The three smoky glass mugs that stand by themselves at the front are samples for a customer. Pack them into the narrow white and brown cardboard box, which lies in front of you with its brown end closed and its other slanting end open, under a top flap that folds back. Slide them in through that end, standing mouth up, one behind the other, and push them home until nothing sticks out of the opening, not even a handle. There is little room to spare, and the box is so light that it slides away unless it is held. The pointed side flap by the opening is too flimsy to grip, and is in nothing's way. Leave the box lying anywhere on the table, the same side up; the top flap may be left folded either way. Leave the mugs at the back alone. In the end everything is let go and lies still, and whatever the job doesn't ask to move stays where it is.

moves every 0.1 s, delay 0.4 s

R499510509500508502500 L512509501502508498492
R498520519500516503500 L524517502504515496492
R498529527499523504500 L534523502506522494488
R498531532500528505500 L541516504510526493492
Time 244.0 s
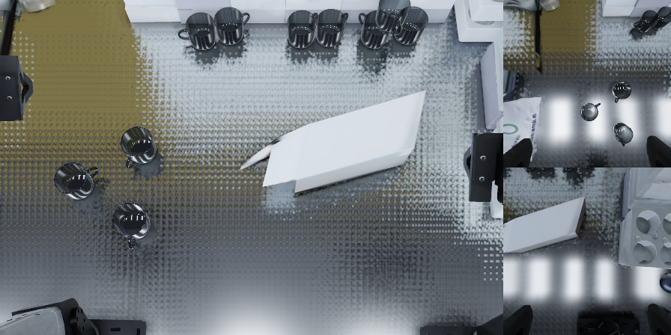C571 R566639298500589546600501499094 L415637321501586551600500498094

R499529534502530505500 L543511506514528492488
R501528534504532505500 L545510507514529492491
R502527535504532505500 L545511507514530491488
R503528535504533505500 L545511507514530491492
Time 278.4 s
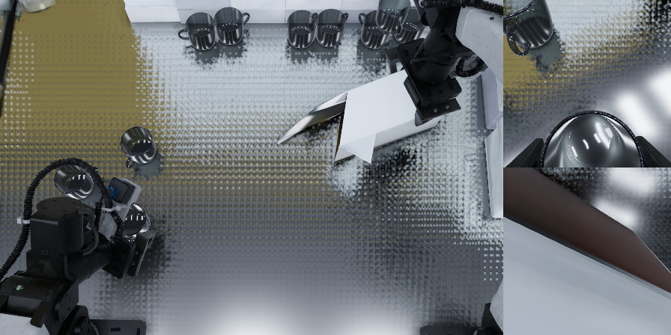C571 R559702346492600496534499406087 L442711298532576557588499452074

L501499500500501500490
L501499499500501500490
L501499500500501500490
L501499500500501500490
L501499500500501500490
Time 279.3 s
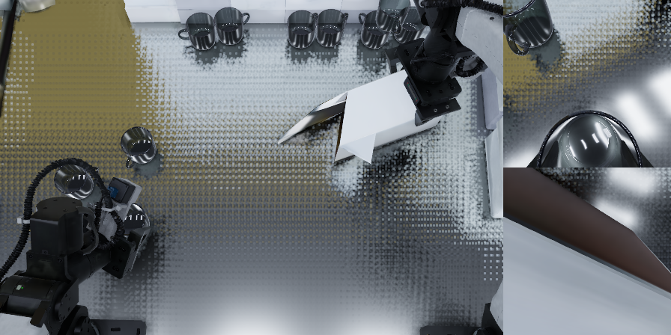C571 R559702346492600496534499406087 L442711298532576557588499452051

L529472514500504500505
L538471522501506500500
L536473531503505499500
L531482532505503498500
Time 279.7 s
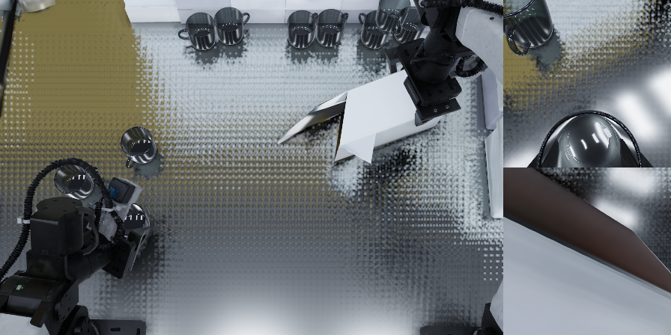C571 R559702346492600496534499406087 L442711298532577556587499451051

L533484533506506498500
L538482535507509497500
L539480536508510496500
L542480535508512496500
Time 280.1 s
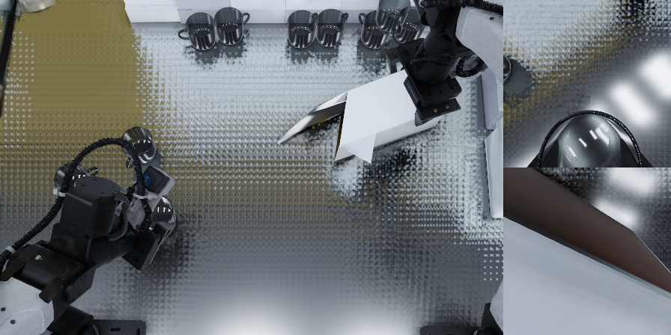C571 R559702346492600496534499406087 L455707301538581545578497438051

L545482531508515495500
L545483528506516495500
L546484527506517495500
L547485526505518495500
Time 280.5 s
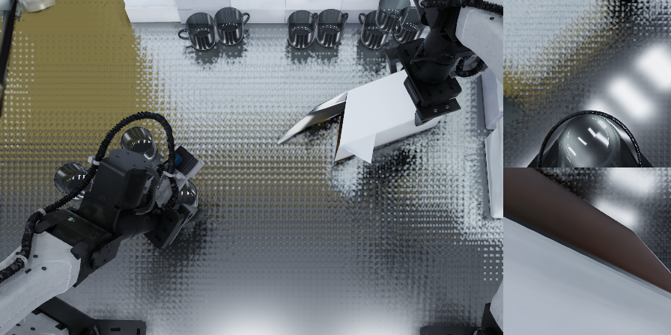C571 R559702346492600496534499406087 L465706308542581541572498431051

L546487523504518495500
L546488522503518496500
L545488520503518496500
L542490517502517496500
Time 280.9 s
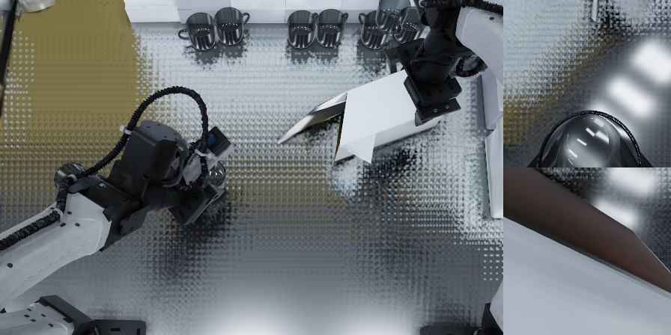C571 R559702346492600496534499406087 L477705316549580536560499420051

L529494509500513497500
L524497504499512499500
L521499502498511499500
L522499502498510499500
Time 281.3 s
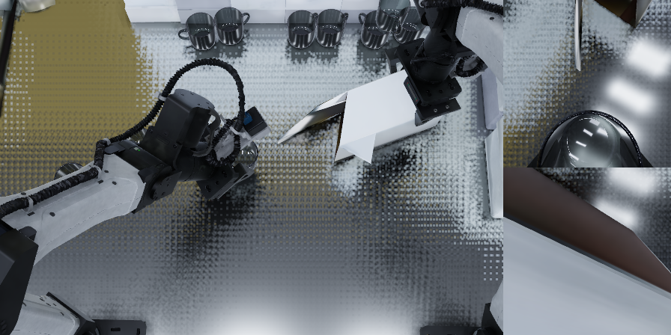C571 R559702346492600496534499406087 L491702325556577530547500412051

L519499501498509499500
L516499500497508500500
L514499499497507500500
L513500499497506499500
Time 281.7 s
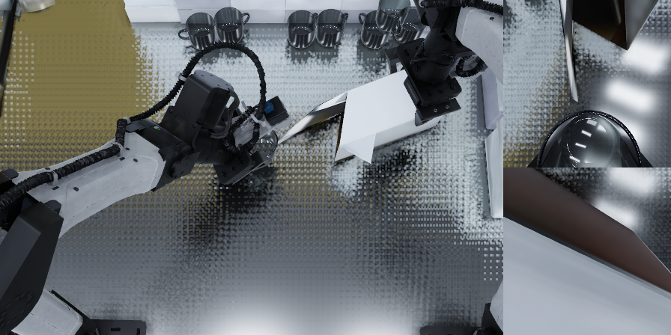C571 R559702346492600496534499406087 L497701328559576525538501408051

L512501498497506499500
L512501498497506499500
L512500498497506499500
L510500497497505499500
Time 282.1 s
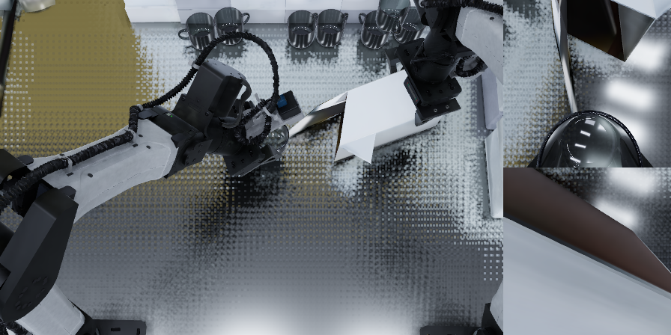C571 R559702346492600496534499406087 L501700330561576523533502406051

L507500496497503499500
L505501495497503500500
L505501495497502500500
L505501495497502499500
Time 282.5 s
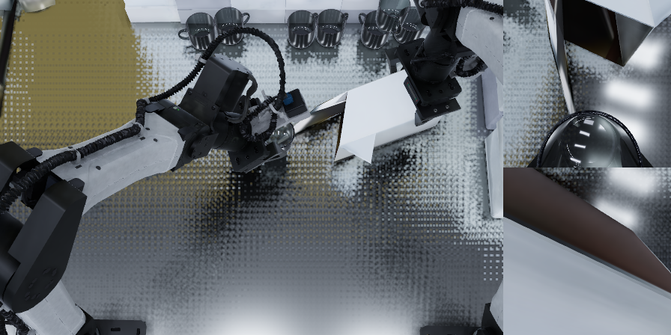C571 R559702346492600496534499406087 L503701330561576520530501405051

L505501496497502499500
L504500497
L503500498
L502500498
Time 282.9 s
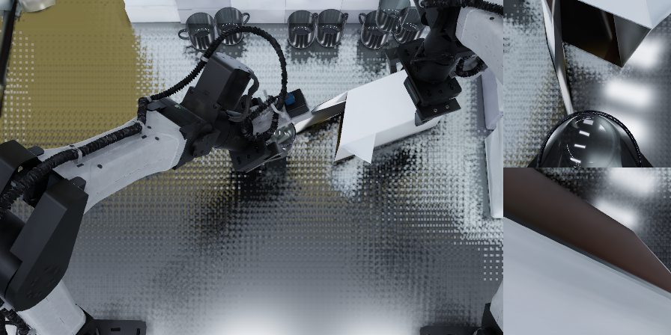C571 R559702346492600496534499406087 L503701330561577519529501404051

hold
hold
hold
hold
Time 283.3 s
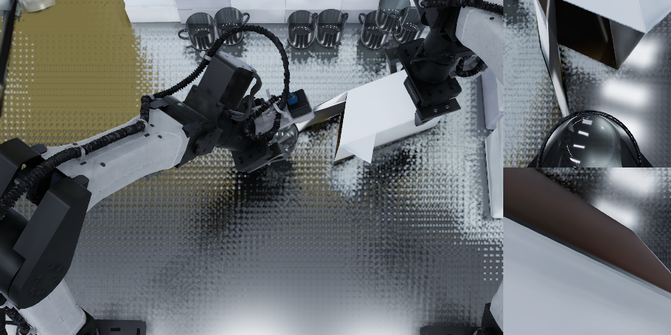C571 R559702346492600496534499406087 L504701329562577517527499404051

hold
L512506505500501500500
L525513510500503500500
L534514514500504500500
L536512514501504499500
L533504514502503499500
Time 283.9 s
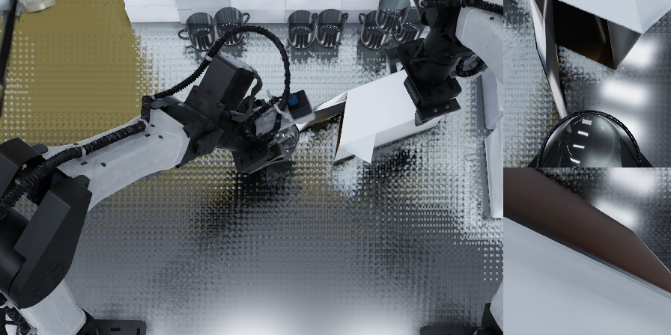C571 R559702346492600496534499406087 L505701329562577516527498404051

L529499513502503499500
L520498510
L514500507
L511504504499500501500
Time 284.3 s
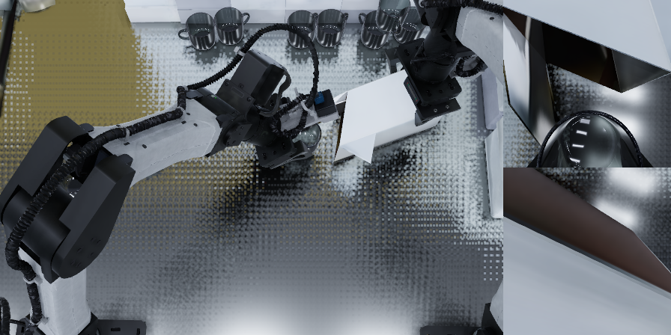C571 R559702346492600496534499406087 L516707333563577512521498402051

L511505504
L511505504499500501500
L506503503
L503505503
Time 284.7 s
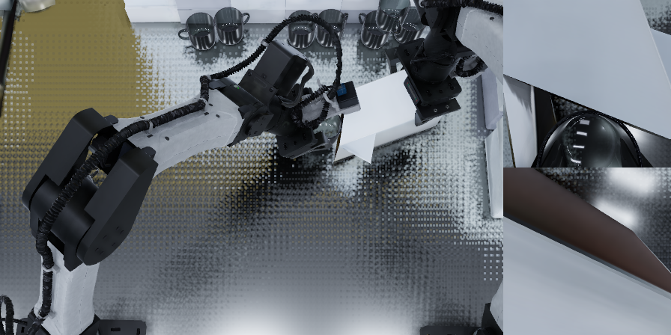C571 R559702346492600496534499406087 L523706336564576512519499402051

L502507502
L503509502
L504510502
L504507503
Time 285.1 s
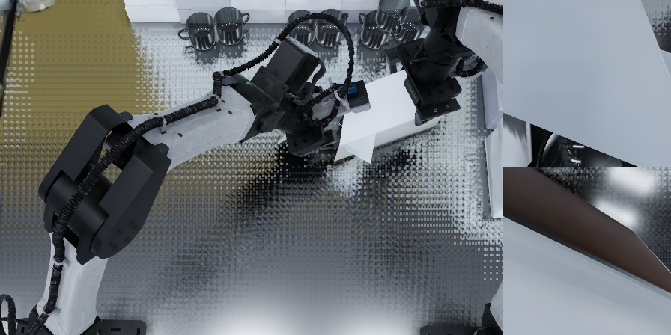C571 R559702346492600496534499406087 L526707337564576511517499402051

L503503504
L503500505
L503500505
L503500505
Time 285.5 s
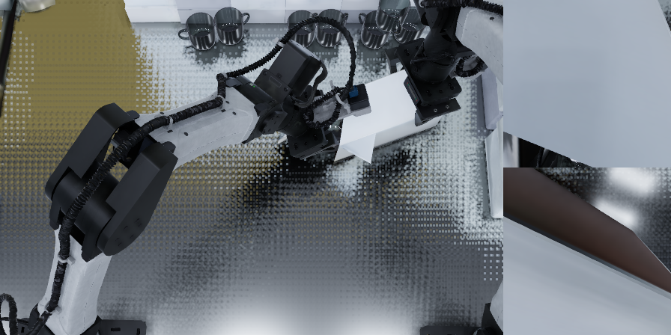C571 R559702346492600496534499406087 L527710336563577509517497401051

L503500505
L502500504
L501500504
L500500503
L500500503
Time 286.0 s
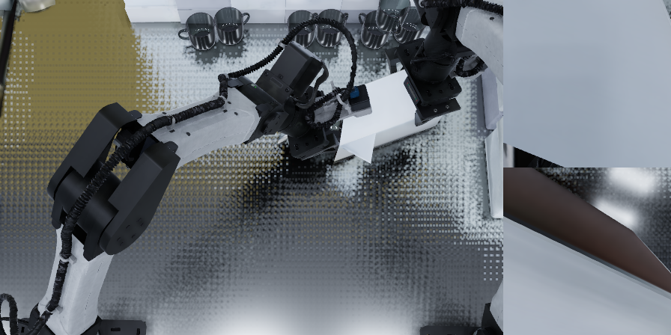C571 R559702346492600496534499406087 L527710336563577509517497402051

L500500503
L500500503
L500500503
L500500503
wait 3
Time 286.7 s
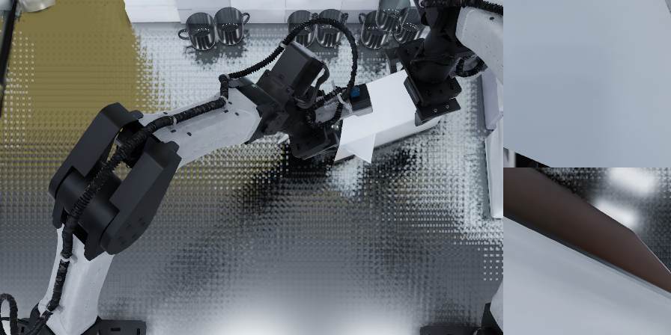C571 R559702346492600496534499406087 L528710337563577510518498402051

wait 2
L500500500500501500514
L500500499500501500514
L500500499500501500509
L500500497
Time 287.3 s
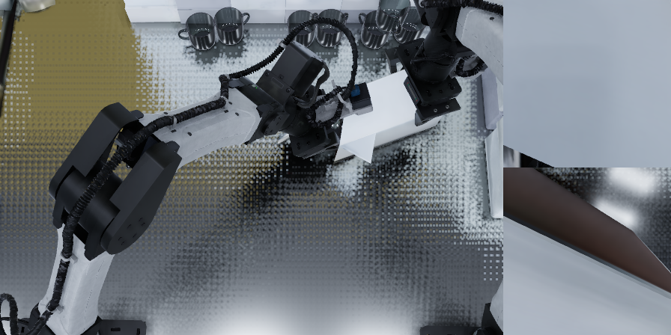C571 R559702346492600496534499406087 L528710337563577511519498402051

L500500497
L500500497
L487495493499501500507
L473489489499501500507
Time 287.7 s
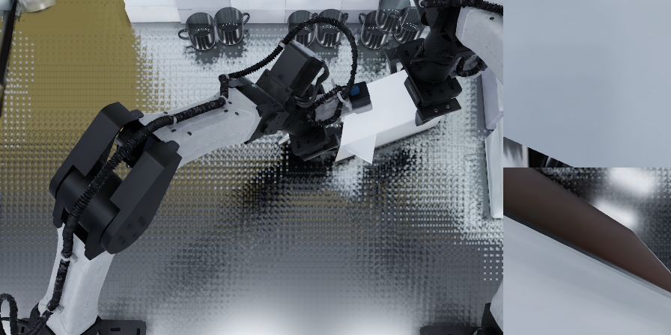C571 R559702346492600496534499406087 L527710338563577512519499402063

L473489488
L464471484500502499505
L456452488
L447454485501498498500
L446464483501495498500
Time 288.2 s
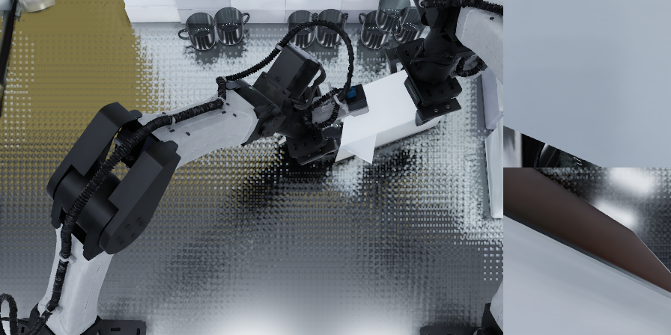C571 R559702346492600496534499406087 L524712335562578510519498402070

L448480478500493499500
L448494476499491499500
L450494481501489497500
L451491487503487496500
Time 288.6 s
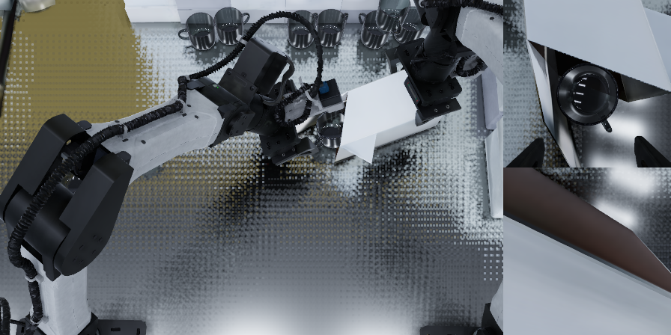C571 R559702346492600496534499406087 L512699335564575516523501403074

L466489495503489496500
L467489495504489496500
L463492494504487496500
L452495488503485497500
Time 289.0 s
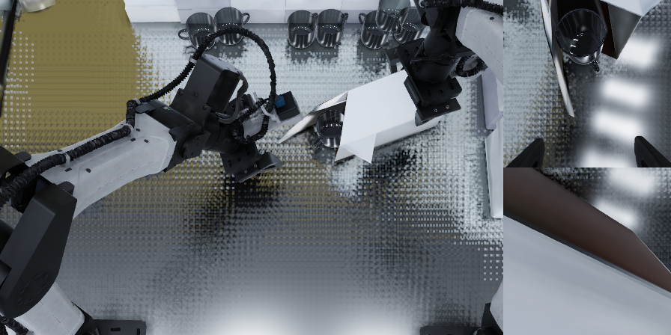C571 R559702347492600496534499406087 L496700327562576520531499405074

L463494493503488497500
L464493494504488497500
L461496492504487498500
L452498487503484498500
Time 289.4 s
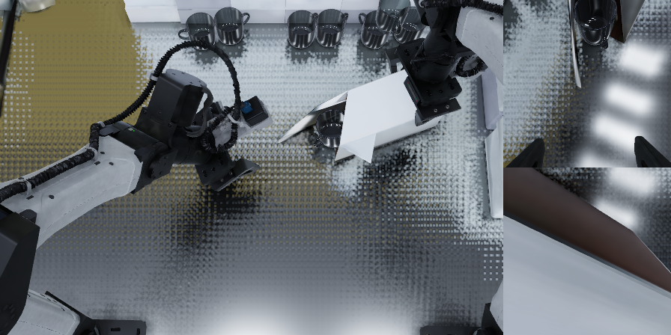C571 R559702347492600496534499406087 L486699325562573528541500409074

L464497491503488498500
L464497492503488498500
L461499490502487498500
L452501485502485498500
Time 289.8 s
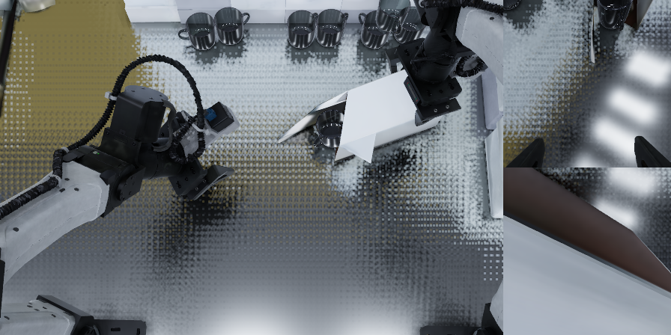C571 R559702347492600496534499406087 L475698323560571537552501414074

L466500487501490498500
L468502484500491497505
L466506480499491497505
L457508476499488497500
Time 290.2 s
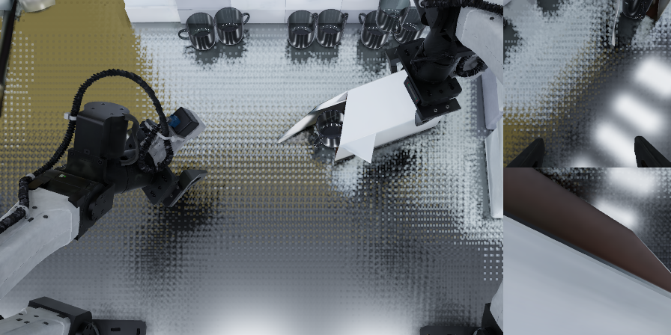C571 R559702347492600496534499406087 L463696322555568548563503423074

L471507478499493498500
L473508478499494498500
L470510476498494497500
L461511474498491497500
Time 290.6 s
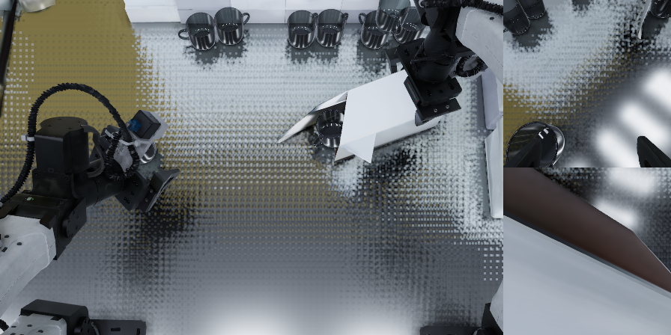C571 R559702347492600496534499406087 L450695321550564558574504433078

L476510477498495497500
L480510476498497497500
L477511475498496496500
L469510474499493496500
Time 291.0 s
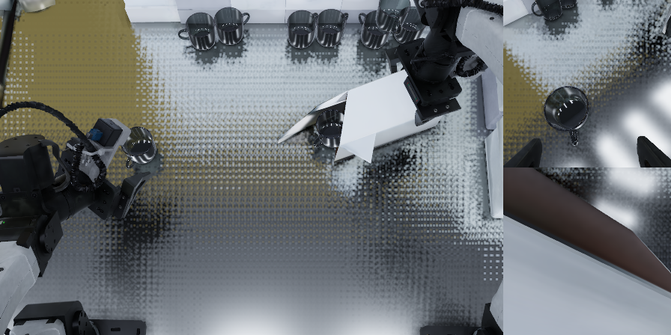C571 R559702347492600496534499406087 L437694319542562566582504444078

L482510476499496496500
L491510478499499496500
L494509479499500496500
L491509480499498496500
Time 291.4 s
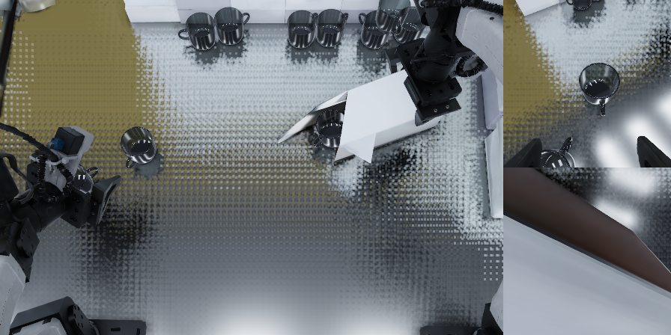C571 R559702347492600496534499406087 L425695316535561571589503454078

L495509482499499495500
L500509485499500495500
L502508486499501495500
L503507487499501495500
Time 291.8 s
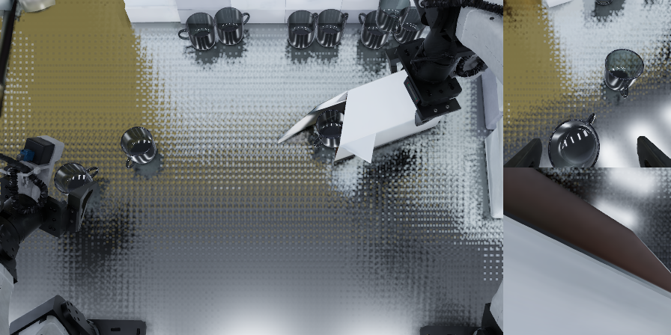C571 R559702347492600496534499406087 L418695313531559574592503460078

L502507487499500495500
L502506488499500495500
L502505489499500496500
L505504490499501496500
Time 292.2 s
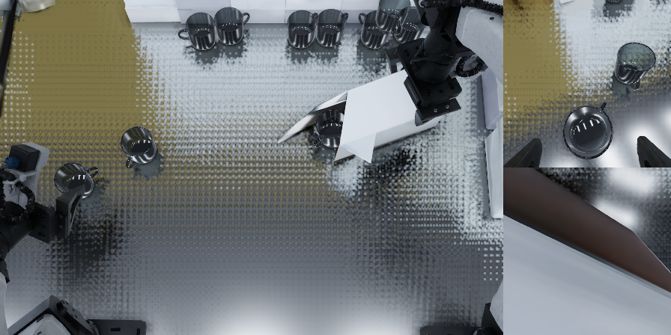C571 R559702347492600496534499406087 L414695311529559576593502462078

L508503491499502496500
L509502492499502496500
L509502493499502496500
L508502493499501496500
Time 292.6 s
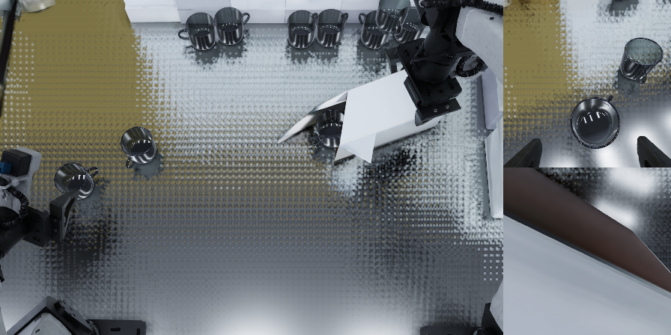C571 R559702347492600496534499406087 L412696310528559576593502465078

L508502493499501496500
L507502494499501497500
L506501496
L504501497
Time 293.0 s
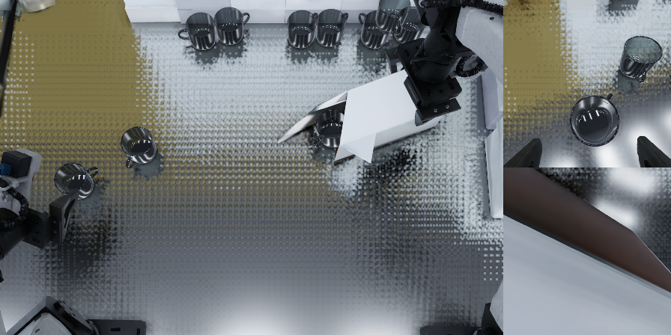C571 R559702347492600496534499406087 L412696310529559576593501464078

L502501498
L501502498
L501502499
L501502499
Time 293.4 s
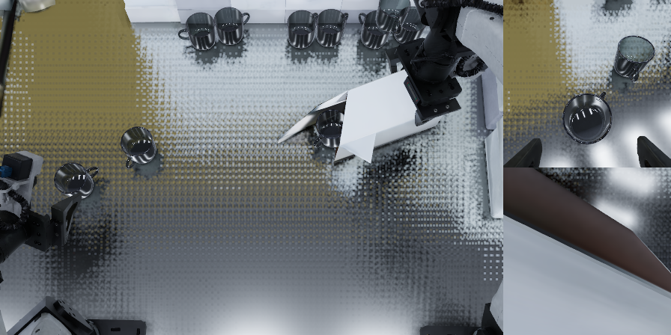C571 R559702347492600496534499406087 L414696309531558575593499463078

L501502499
L501502499
hold
hold
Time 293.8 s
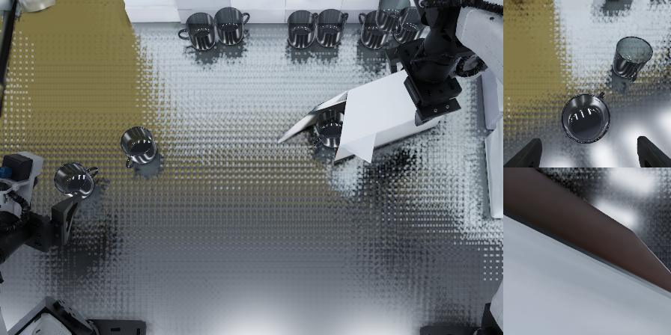C571 R559702347492600496534499406087 L414696309531558575593499463078

hold
hold
L494504510503499502509
L489508519506497505509
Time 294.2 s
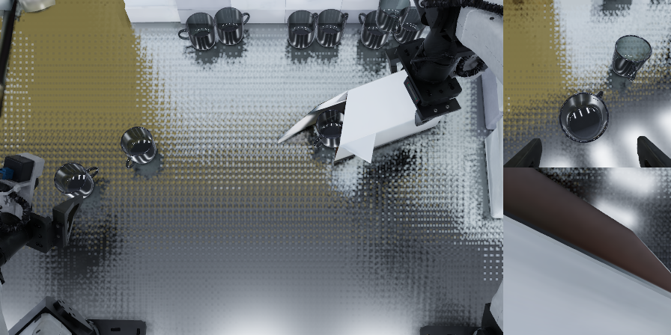C571 R559702347492600496534499406087 L414697308531558575593498463078

L490514522505497504505
L491517523504497504500
L491516521503497504500
L492514518503496505500
L490508515503496505500
L491507513502496504495
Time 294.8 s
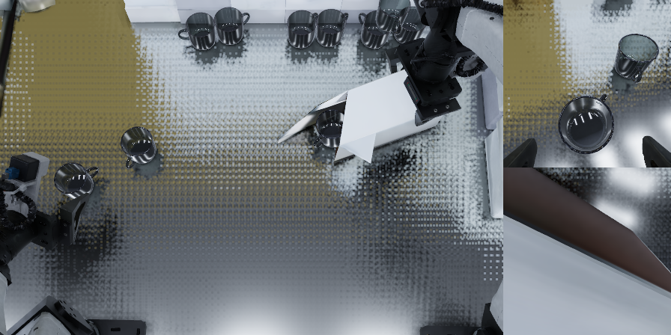C571 R559702347492600496534499406087 L415702311532557576592498462087

L491507511501496504495
L494509509500497503495
L494507507500497503500
L494506505499497502494
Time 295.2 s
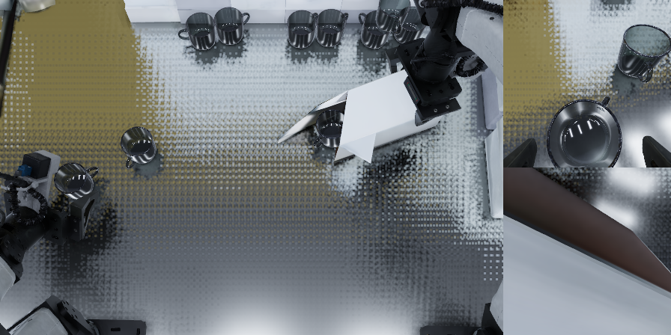C571 R559702347492600496534499406087 L415706314532556577593499462085

L496506504499497502494
L497509502497498501500
L498510502497498501500
L496508502498498501500
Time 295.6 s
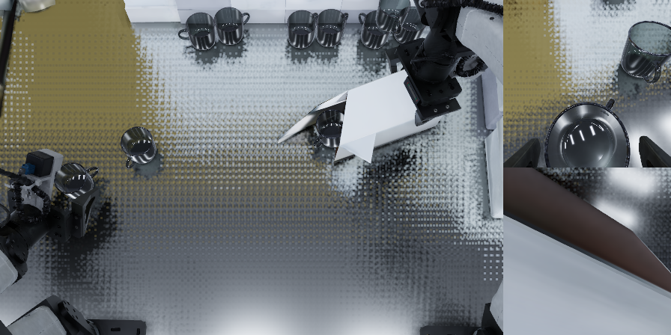C571 R559702347492600496534499406087 L416708315532556576592499462079

L495505503499497502500
L494503503499497502500
L494503504499497502500
L494502504499497503500
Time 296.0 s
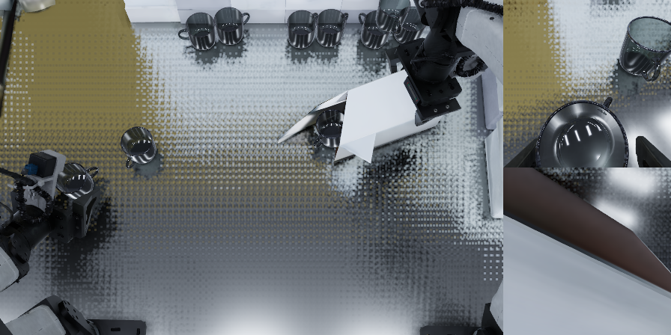C571 R559702347492600496534499406087 L417710315534557575592497461076

L494502504499497503500
L494502503499498502500
L495502502
L497501502
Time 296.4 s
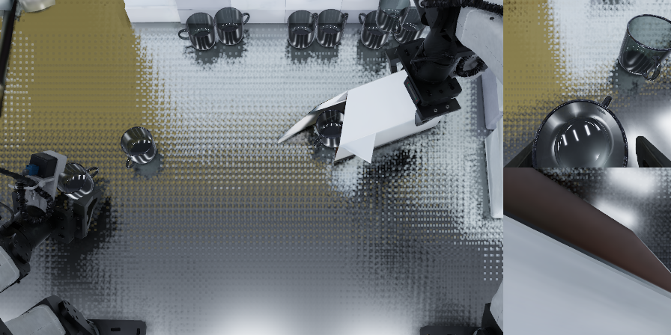C571 R559702347492600496534499406087 L417710315533557575592497462076

L497498503
L498497503
L499498502
L499497502
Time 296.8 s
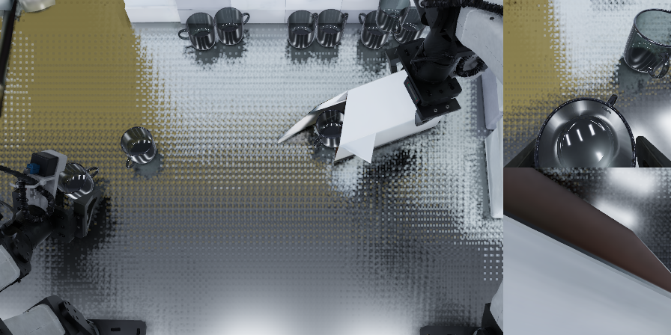C571 R559702347492600496534499406087 L416711315532559575593497463076

L499497502
L499498502
L499498502
L499498502
L499498501
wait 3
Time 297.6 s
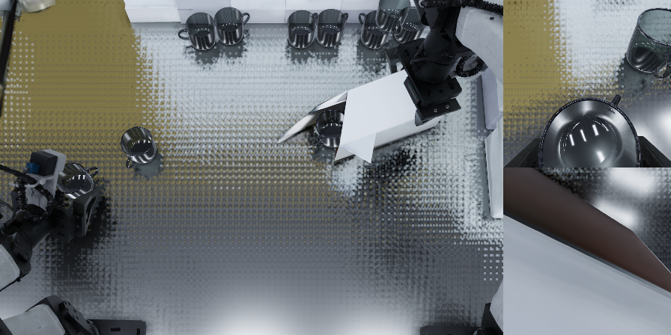C571 R559702347492600496534499406087 L416711315531559575593498464076

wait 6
L502500500500500500495
L502500500500500500495
L501500500500500500490
L500500500500500500490
L500500500500500500490
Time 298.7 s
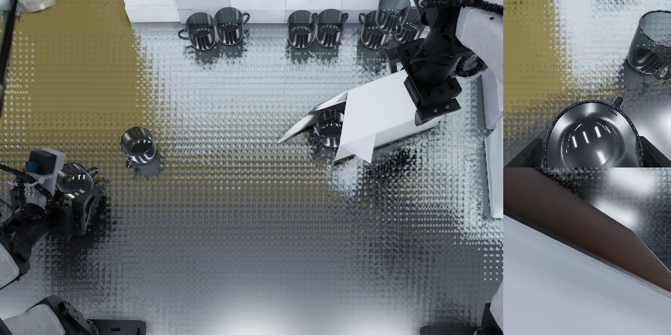C571 R559702347492600496534499406087 L415711316531558575593498464074

L500500500500500500490
L500500500500500500490
L500500500500500500490
L500500500500500500490
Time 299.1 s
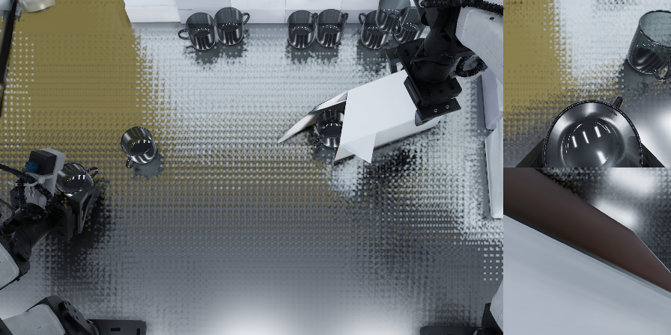C571 R559702347492600496534499406087 L415711316531558575593498464060

L500500500500500500490
L500500500500500500495
L500500500500500500495
L510480501500500500495
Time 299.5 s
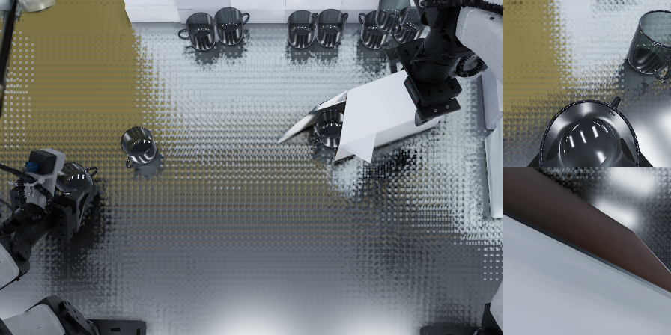C571 R559702347492600496534499406087 L415711316531558575593498464051

L520460503500500500505
L532450506500502500500
L537455505497502498500
L540483501491504496500
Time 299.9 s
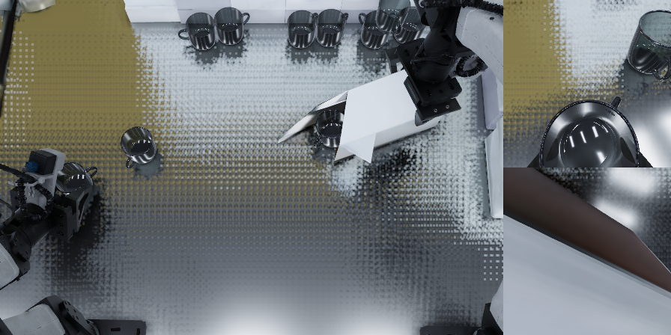C571 R559702347492600496534499406087 L416710315531559575593498463051

L538501500489505496500
L534508503491506498500
L533505508494507500500
L533500513498508501500
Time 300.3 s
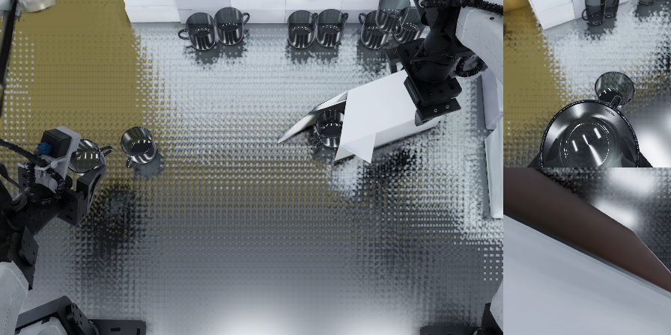C571 R559702347492600496534499406087 L431691319539553575587504451051

L533495517502508501500
L534492521504509501500
L536490523506509501500
L537489524507510501500
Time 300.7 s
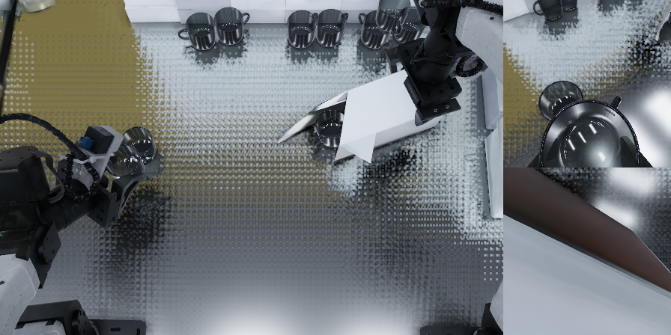C571 R559702347492600496534499406087 L445696317551560561579495439051

L538489523507510500500
L539490523507510500500
L539491523507510499500
L540494523506510499500
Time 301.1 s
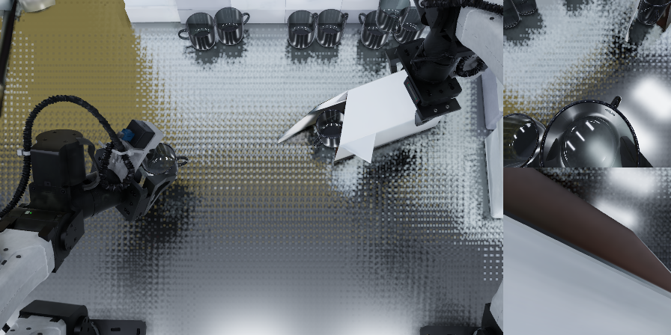C571 R559702347492600496534499406087 L459696318560562551568494427051

L541497523506510499500
L543499521506511499500
L544502520506512498500
L543504519506512498500
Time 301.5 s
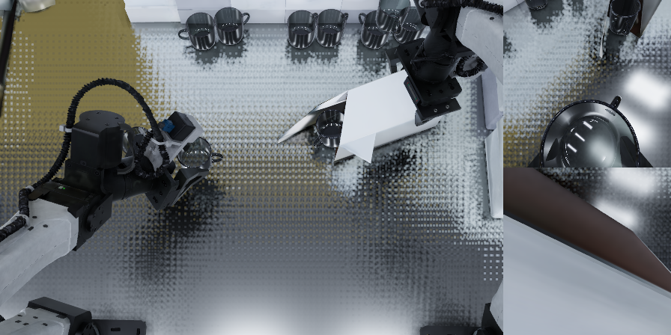C571 R559702347492600496534499406087 L472696321567562541556495417051

L541504518506511498500
L532501514507509497500
L528499512507509497500
L525500511506508497500
